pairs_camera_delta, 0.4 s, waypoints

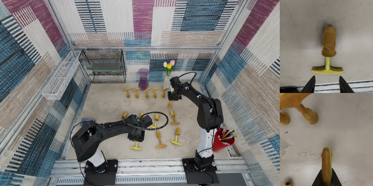R 261 48 968, -1 34 94, 100 -1 1, 12. L -22 312 794, 0 64 77, 99 11 -10, 37. Camera 883, -1 -63 -78

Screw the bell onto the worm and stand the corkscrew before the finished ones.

R: position x=+5 y=+10 z=+0 rotation rx=-2.1 ry=+0.8 rz=-0.6 grip=-12 | L: position x=-1 y=+3 z=+3 rotation rx=+0.1 ry=+0.0 rz=+0.5 grip=-1
